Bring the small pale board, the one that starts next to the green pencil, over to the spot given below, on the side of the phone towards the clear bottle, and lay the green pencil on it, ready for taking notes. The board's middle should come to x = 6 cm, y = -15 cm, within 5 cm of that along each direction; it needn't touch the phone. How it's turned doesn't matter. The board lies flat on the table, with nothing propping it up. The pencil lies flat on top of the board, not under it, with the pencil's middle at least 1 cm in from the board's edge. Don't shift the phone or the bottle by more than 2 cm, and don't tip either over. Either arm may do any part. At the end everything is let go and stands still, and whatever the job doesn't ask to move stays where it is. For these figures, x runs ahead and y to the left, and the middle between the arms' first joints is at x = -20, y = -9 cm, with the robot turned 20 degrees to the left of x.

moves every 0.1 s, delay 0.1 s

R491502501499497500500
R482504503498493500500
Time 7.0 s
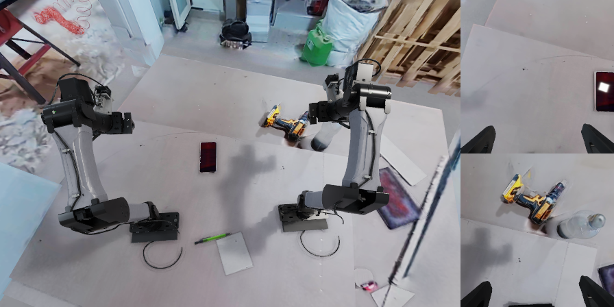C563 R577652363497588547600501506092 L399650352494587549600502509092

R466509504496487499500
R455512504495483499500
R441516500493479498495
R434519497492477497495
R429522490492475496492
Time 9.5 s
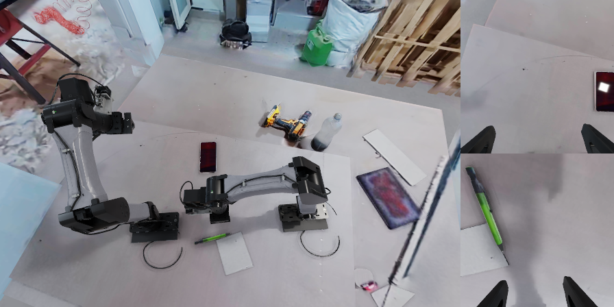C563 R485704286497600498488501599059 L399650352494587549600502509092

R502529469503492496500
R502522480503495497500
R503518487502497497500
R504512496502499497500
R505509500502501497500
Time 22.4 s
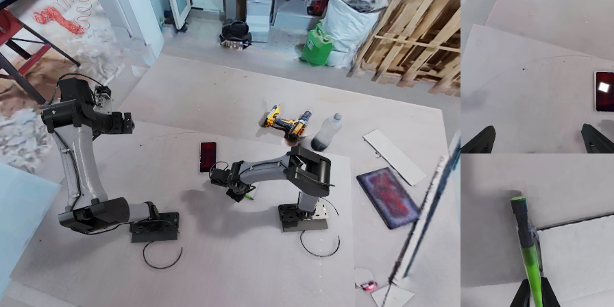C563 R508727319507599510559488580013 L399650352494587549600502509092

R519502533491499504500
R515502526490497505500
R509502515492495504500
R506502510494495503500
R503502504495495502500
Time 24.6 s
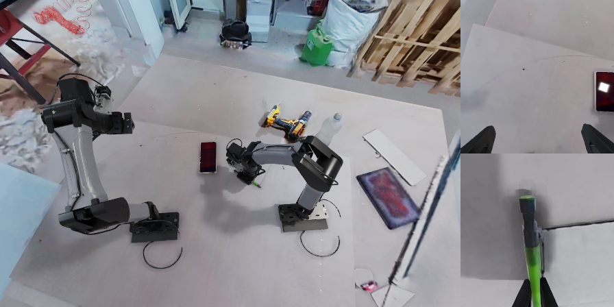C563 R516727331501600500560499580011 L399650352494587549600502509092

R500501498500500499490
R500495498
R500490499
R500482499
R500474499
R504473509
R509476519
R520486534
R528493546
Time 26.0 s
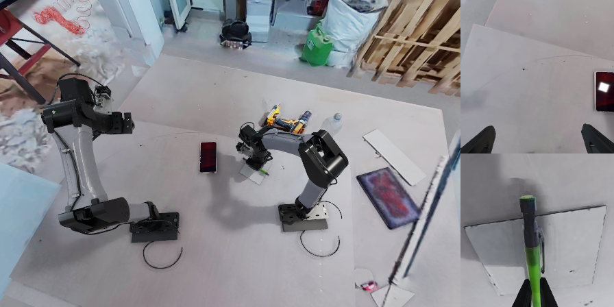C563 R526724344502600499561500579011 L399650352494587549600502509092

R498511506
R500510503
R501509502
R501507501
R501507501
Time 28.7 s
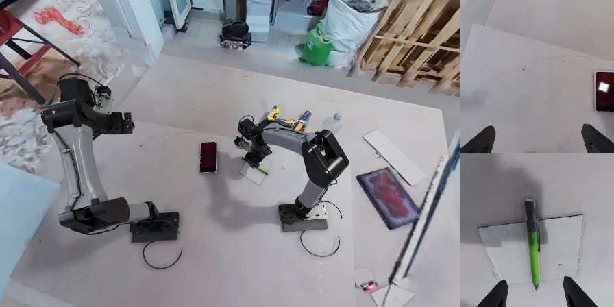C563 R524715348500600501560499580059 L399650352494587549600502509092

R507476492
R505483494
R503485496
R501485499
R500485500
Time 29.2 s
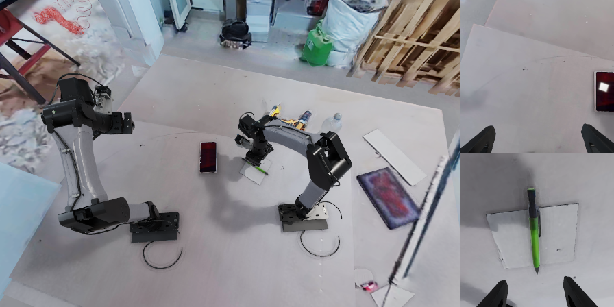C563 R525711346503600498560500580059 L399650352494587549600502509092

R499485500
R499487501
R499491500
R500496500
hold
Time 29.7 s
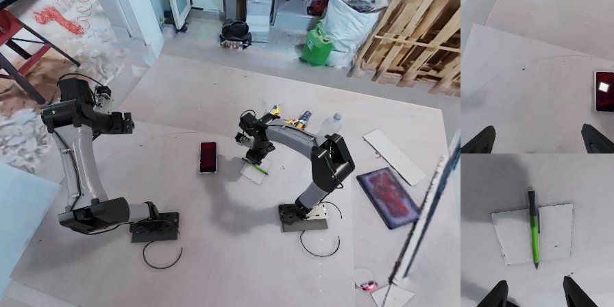C563 R525707346501600500560499580059 L399650352494587549600502509092

hold
hold
hold
hold
hold
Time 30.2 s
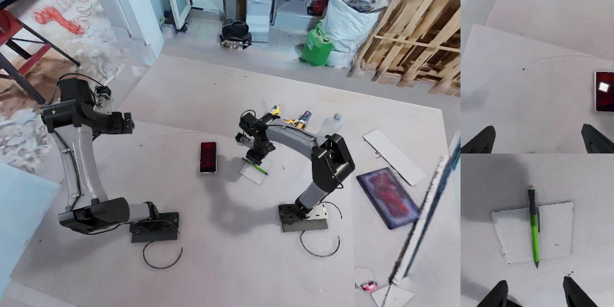C563 R525707346501600500560499580059 L399650352494587549600502509092

hold
hold
hold
hold
hold
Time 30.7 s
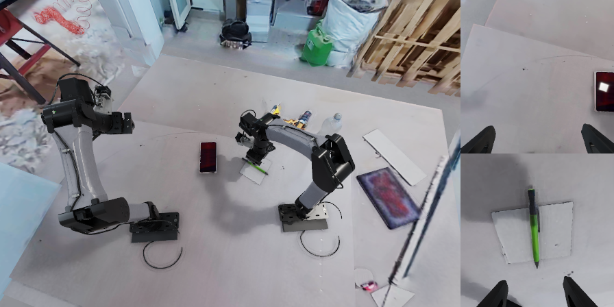C563 R525707346501600500560499580059 L399650352494587549600502509092

hold
hold
hold
hold
hold
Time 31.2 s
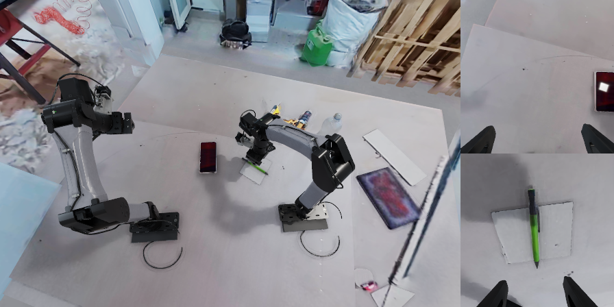C563 R525707346501600500560499580059 L399650352494587549600502509092

done
